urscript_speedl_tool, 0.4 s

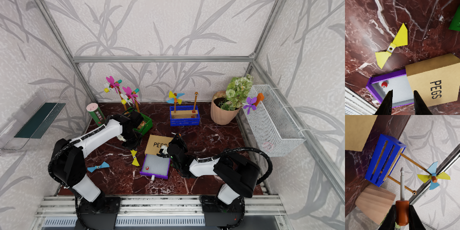R 31 722 451, 2 20 98, -51 -84 18, 17. L -207 756 401, 7 100 2, 43 -5 90, 26. Camera 878, 0 76 65, 100 0 0

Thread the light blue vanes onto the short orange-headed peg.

speedl(in_tool([-0.001, -0.001, 0.002, 0.01, 0.00, 0.00]), a=5) # right
rq_move(255) # right
speedl(in_tool([0.078, -0.076, 0.027, -0.02, 0.13, -0.16]), a=5) # left
rq_move(179) # left
